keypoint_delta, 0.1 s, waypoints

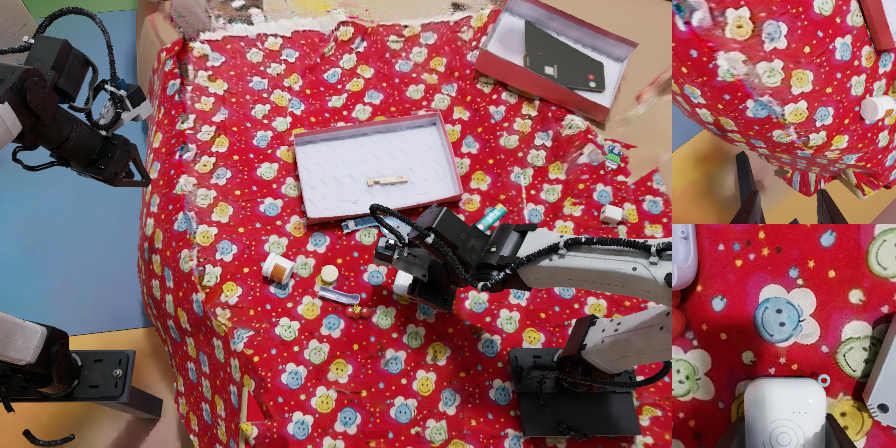R 141 870 297, -38 92 13, 32 0 95, 44. L -299 716 414, 40 91 4, 83 -35 -43, 34. Camera 894, 1 90 43, 100 -1 0

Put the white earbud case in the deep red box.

R504455503503500506498501492 L501500501503499497495501500
